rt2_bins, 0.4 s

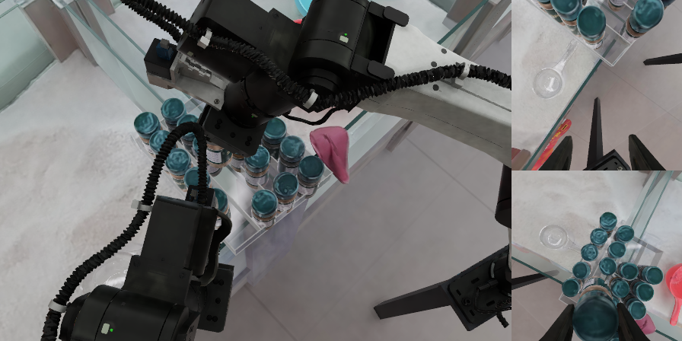R 354 28 251, 36 34 -87, 68 -73 -1, 39. L 201 135 188, 23 -18 -96, -61 -79 0, 51. Camera 101 103 771, 31 -16 -94, -47 -88 0

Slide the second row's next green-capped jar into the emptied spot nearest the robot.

0 128 128 128 128 128 129 178 128 128 128 128 128 128 114
